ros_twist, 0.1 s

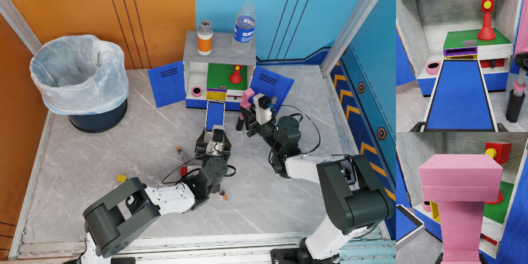R 462 -166 148, 87 48 -12, 48 -88 0, 26. L 377 -52 138, 98 -14 -11, -15 -98 -9, 60. Camera 2 18 860, 47 -3 -88, -5 -100 0

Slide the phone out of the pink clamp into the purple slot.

right_twist: {linear: {x: -0.002, y: 0.001, z: -0.113}, angular: {x: 0.00, y: 0.00, z: 0.00}}
right_gripper: {position: 0.016}
left_twist: {linear: {x: 0.088, y: -0.012, z: 0.002}, angular: {x: 0.00, y: 0.00, z: 0.00}}
left_gripper: {position: 0.049}
